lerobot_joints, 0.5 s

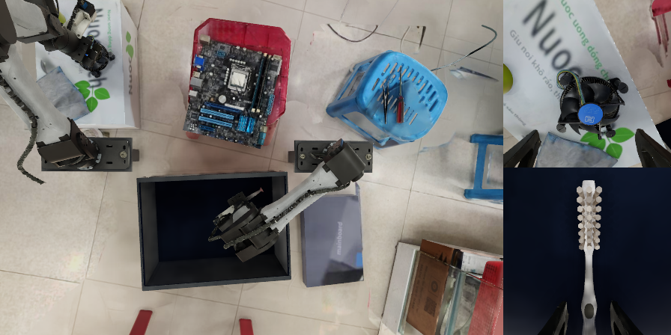R joints 131 196 94 14 0 10, -187 -94 26, -1 2 -100, 85 53 0, 40. L joints 15 130 48 -1 6 44, 304 374 322, 14 -8 -99, -48 -88 0, 92. Camera -6 1 1354, -3 -11 -99, 1 -99 11
{"right_j1.pos": 131.2, "right_j2.pos": 196.4, "right_j3.pos": 93.8, "right_j4.pos": 14.0, "right_j5.pos": 0.2, "right_j6.pos": 9.6, "right_grip.pos": 43, "left_j1.pos": 15.4, "left_j2.pos": 130.2, "left_j3.pos": 48.0, "left_j4.pos": -1.4, "left_j5.pos": 6.1, "left_j6.pos": 43.6, "left_grip.pos": 99}

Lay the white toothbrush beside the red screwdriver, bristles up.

{"right_j1.pos": 131.0, "right_j2.pos": 197.6, "right_j3.pos": 94.6, "right_j4.pos": 12.6, "right_j5.pos": -0.2, "right_j6.pos": 9.4, "right_grip.pos": 43, "left_j1.pos": 15.4, "left_j2.pos": 118.7, "left_j3.pos": 48.3, "left_j4.pos": -14.8, "left_j5.pos": 6.1, "left_j6.pos": 43.6, "left_grip.pos": 100}
